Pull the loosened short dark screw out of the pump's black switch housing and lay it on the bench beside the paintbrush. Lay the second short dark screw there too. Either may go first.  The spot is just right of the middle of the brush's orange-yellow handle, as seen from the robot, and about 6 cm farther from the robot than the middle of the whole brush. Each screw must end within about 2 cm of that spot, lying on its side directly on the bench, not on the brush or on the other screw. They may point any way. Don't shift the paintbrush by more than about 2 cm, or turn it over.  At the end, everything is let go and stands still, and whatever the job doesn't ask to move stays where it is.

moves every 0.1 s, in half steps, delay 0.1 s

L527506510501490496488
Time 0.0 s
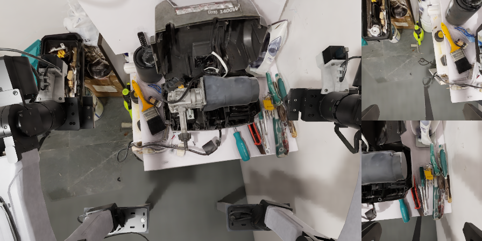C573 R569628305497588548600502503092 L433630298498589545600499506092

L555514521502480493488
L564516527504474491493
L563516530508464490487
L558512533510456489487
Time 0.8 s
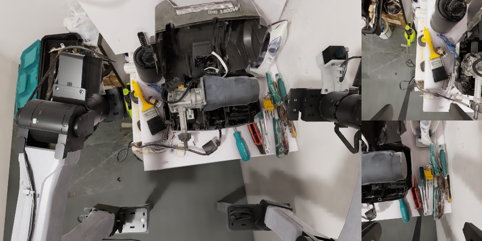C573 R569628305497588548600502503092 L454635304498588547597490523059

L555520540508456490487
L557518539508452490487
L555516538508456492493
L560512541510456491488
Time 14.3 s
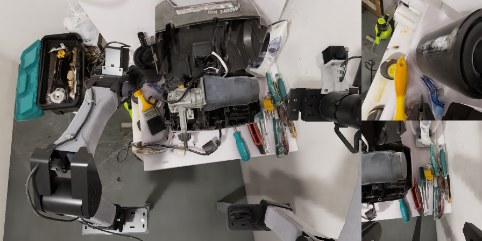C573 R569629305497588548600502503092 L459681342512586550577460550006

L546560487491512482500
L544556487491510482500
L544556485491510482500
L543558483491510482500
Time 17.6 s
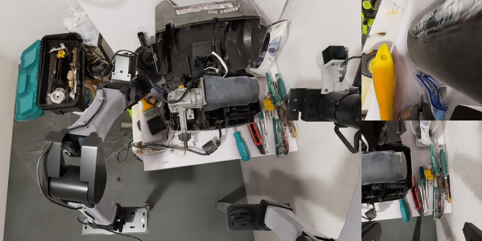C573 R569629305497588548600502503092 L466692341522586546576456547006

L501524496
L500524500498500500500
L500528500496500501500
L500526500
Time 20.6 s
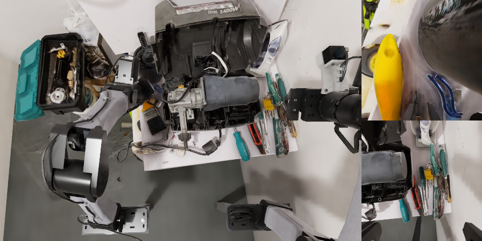C573 R569629305497588548600502503092 L466698340522588542576458549014

L489388488525508508500
L476382461523514519500
L473398431518522531500
L471420415513526538500
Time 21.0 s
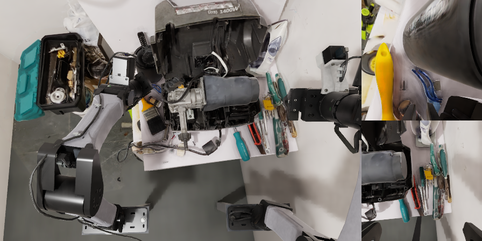C573 R569629305497588548600502503092 L465685339521583551579454541014

L476454428506522533500
L486476425505524538505
L491486422508526541505
L496488408512530547508
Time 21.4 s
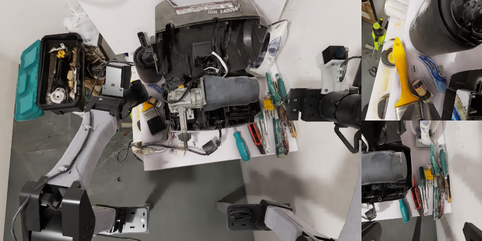C573 R569629305497588548600502503092 L463678329515583554588464531017

L496480410516530550505
L496476417519530551507
L494482417517530551505
L490486416517528551507
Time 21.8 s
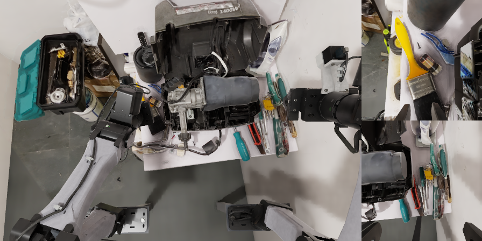C573 R569629305497588548600502503092 L466677315508582557597482513026

L487488415517528553505
L488488417517526553507
L487488421517524553505
L488492427517522553507
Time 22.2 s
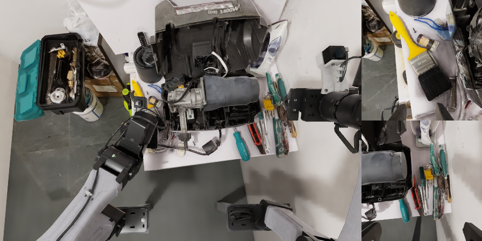C573 R569629305497588548600502503092 L469677301501578563600502495035

L489496429517522553500
L494498435517520553507
L496498441518518555500
L500498451519516553500
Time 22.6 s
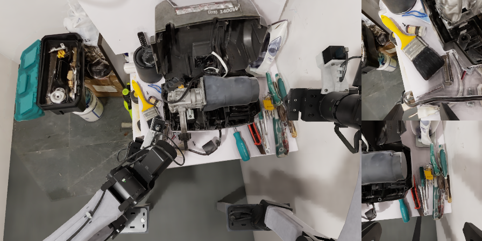C573 R569629305497588548600502503092 L474678289497573569594525478043

L500500457521514552500
L503506464521514552500
L507506469523514552500
L517502477525514550500
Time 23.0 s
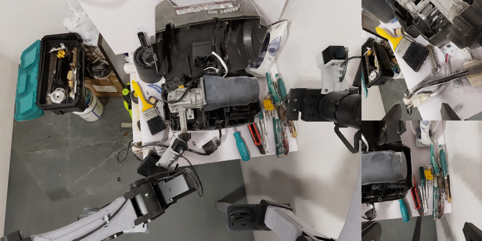C573 R569629305497588548600502503092 L481681281492567574581548466045

L527496483528516547500
L539488490529518542500
L552480495530520538500
L559480496528522538500
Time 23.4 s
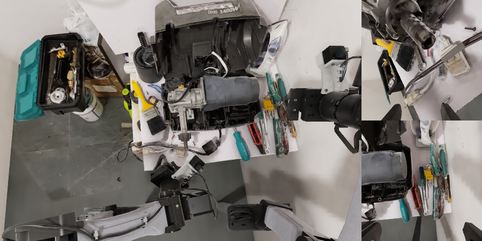C573 R569629305497588548600502503092 L488686276487559580562568460045

L561482495529524540500
L559484498527526543500
L558486500528528545500
L538478505523520534500
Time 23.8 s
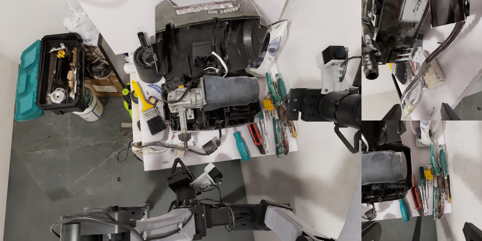C573 R569629305497588548600502503092 L498689274488550586543580459045

L536480514521522534500
L536480520520522530500
L541486523520522530500
L537486526519520528500
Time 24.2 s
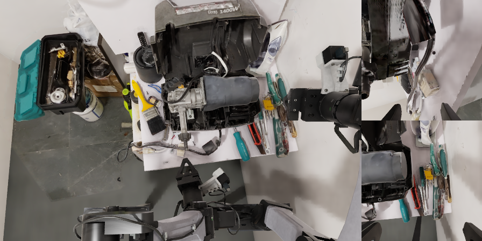C573 R569629305497588548600502503092 L503691274490544589526588459045

L533484525518518524500
L527482526517514520500
L519484526517510518500
L513486526517508518500
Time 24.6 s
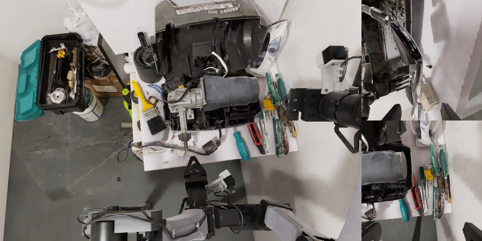C573 R569629305497588548600502503092 L508692276495541591515591461045

L508488525515508519500
L506490523515508519500
L499490519515506517500
L495490514514502515500
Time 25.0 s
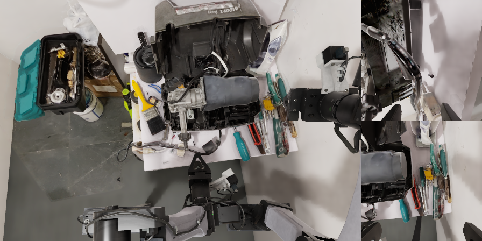C573 R569629305497588548600502503092 L511692278497538592509592462045

L491488513511500512500
L488486511511498510500
L488484511510498508500
L488484509510498508500
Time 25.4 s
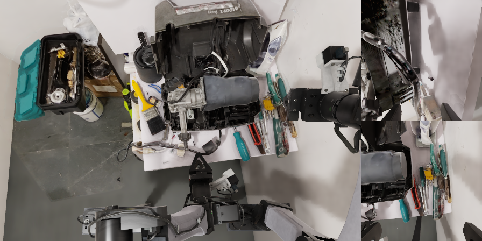C573 R569629305497588548600502503092 L511693279497537593506593463045

L489488507510498506500
L491490504507500504500
L492494502
L496498501
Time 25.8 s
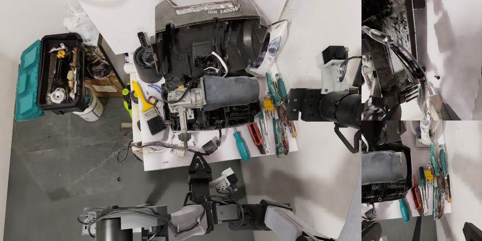C573 R569629305497588548600502503092 L510691280496533594503594467045

hold
L502496501
L502498500
hold
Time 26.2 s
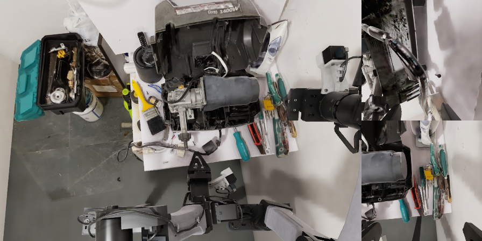C573 R569629305497588548600502503092 L510691280496532595502595468045

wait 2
L501498506500498498500
L500500510500496498500
L499500513
L501500514500496500500
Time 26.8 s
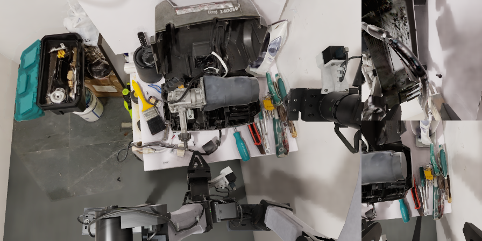C573 R569629305497588548600502503092 L509691281495532594503595468045

L504502516500496500500
L504502517500496500500
L505504519500494500500
L507504519
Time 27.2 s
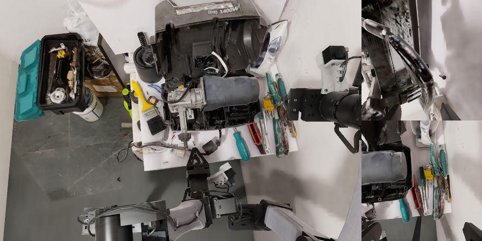C573 R569629305497588548600502503092 L508691284492532594504595468045

L509506518502496501500
L511508520502496501500
L511510520502496501500
L511510520502494501500
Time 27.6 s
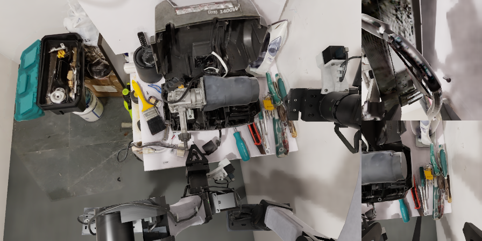C573 R569629305497588548600502503092 L507691286489532594505595469045

L513508519
L515506521502496500500
L514506521502496500500
L515506517
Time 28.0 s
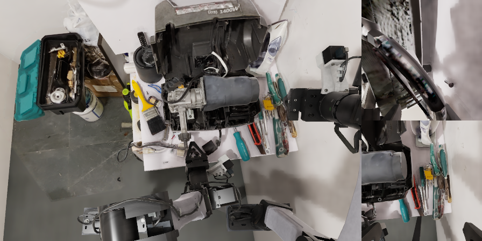C573 R569629305497588548600502503092 L506692289487531594505595469045

L516508517502496500500
L516508517
L515508519502496500500
L513510519
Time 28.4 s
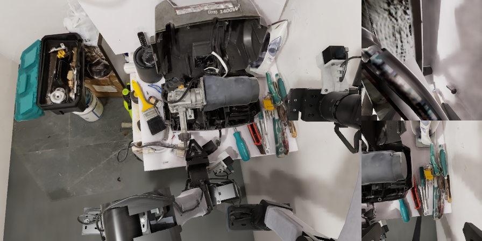C573 R569629305497588548600502503092 L506693291485531594506595470045

L513512519502496500500
L515512517
L516512515502496500500
L518512514
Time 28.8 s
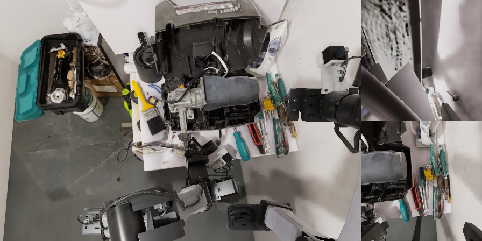C573 R569629305497588548600502503092 L506694293483530594506595470045

L517514512
L515514509
L514512507
L514508505
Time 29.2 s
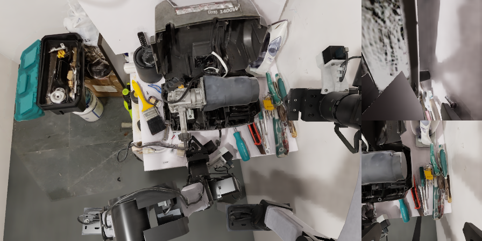C573 R569629305497588548600502503092 L506695294482530594507595471045

L514508505
L512506505
L512506505
L511506503
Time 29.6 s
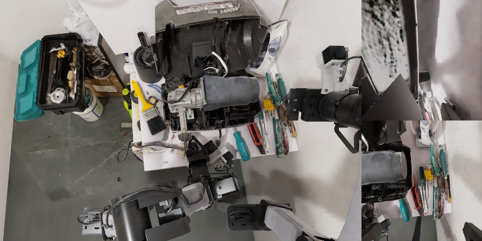C573 R569629305497588548600502503092 L507696294482530594507596471045

L509506502
L504506501
L502506500
L500504498
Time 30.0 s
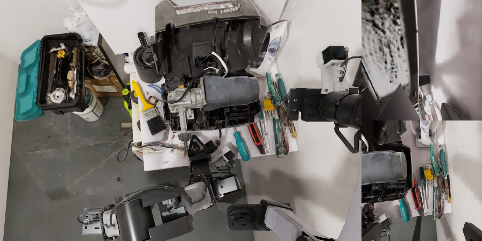C573 R569629305497588548600502503092 L508696295481529594507596472045

L500504498
L500504498
L500504498
L500504498
L500504498
L500504498
L500504498
L500504498
L500504498
L500504498
L500504498
L500504498
L500504498
L500504498
hold
L500506500
L500508500
L503506495498506500500
L504506491496510501500
L507506486494516500500
L504504484494518500500
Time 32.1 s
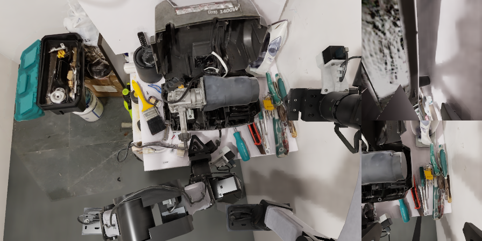C573 R569629305497588548600502503092 L508696295482528594507596473045

L505504480492522500500
L511502477490524502500
L513502476490526502505
L515502476488526503505
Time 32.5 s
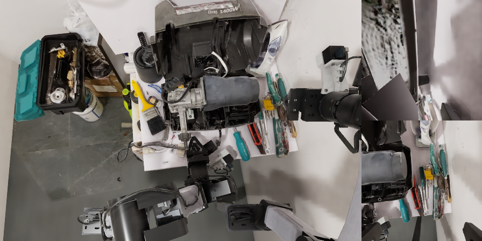C573 R569629305497588548600502503092 L508696294488529595506596472045

L515502476488528501500
L514504474488528503500
L513504478490522502500
L512504483492518502500
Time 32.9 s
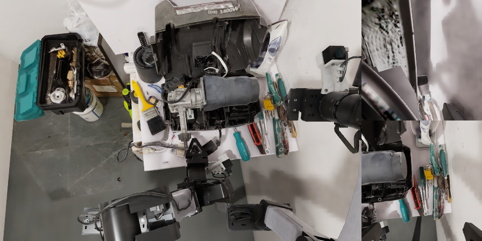C573 R569629305497588548600502503092 L508695292496531595503595469049

L511504485494514501500
L509504485494512500500
L509504487494512500500
L507504488494510500500
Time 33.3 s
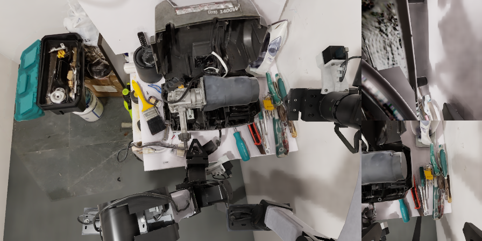C573 R569629305497588548600502503092 L509695291498531595501595469049

L507504488494508500500
L506504490494508500500
L506504490494508500500
L504504491494506500500
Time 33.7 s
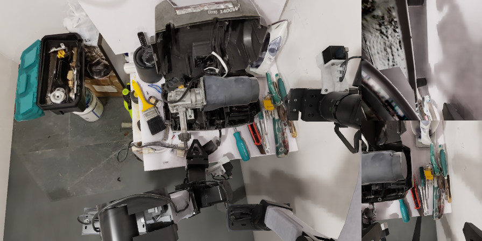C573 R569629305497588548600502503092 L509696291500532595501595468049

L504504491494506500500
L504504491496506499500
L505504486494514500500
L503504481492522500500
L504502476490528500500
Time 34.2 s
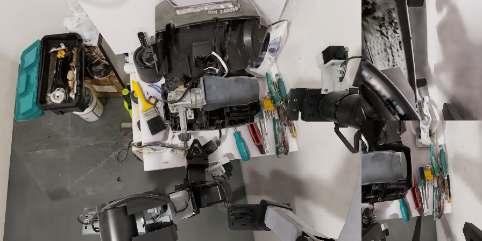C573 R569629305497588548600502503092 L509696290501532595501595468049

L506502476490530502500
L507502478493530504505
L507500478495530503505
L504502476495532505500
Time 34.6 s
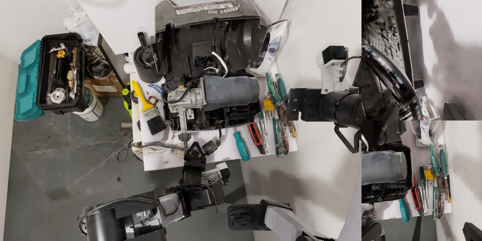C573 R569629305497588548600502503092 L509695288513535593498593464051

L504504474495532505500
L502504475495530505500
L502504477495526505500
L502500483495520505500
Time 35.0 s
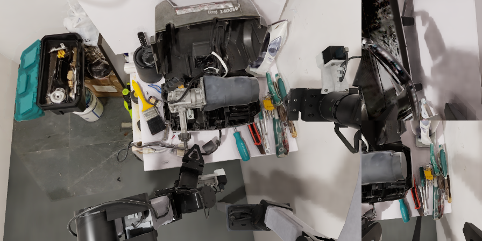C573 R569629305497588548600502503092 L510695285524537590494593463053

L501498487497514505500
L500492492499508504500
L497488497499504504500
L495480497
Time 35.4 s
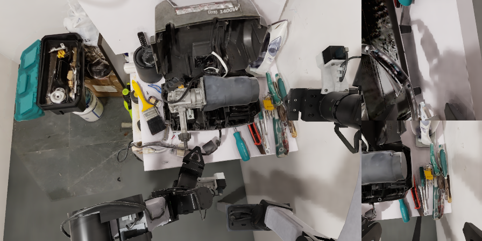C573 R569629305497588548600502503092 L511695284529539587490592462053

L493472498
L494472500
L497474503506498500500
L499476504508496498500
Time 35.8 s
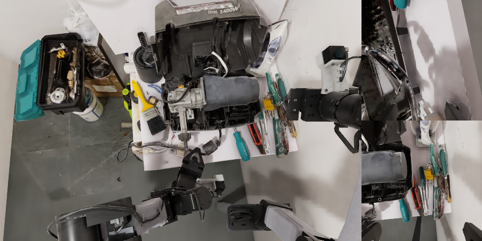C573 R569629305497588548600502503092 L510695282531543585487590459053

L500474506507496496500
L500474506507496496500
L500474506509496496500
L501476506507496494500
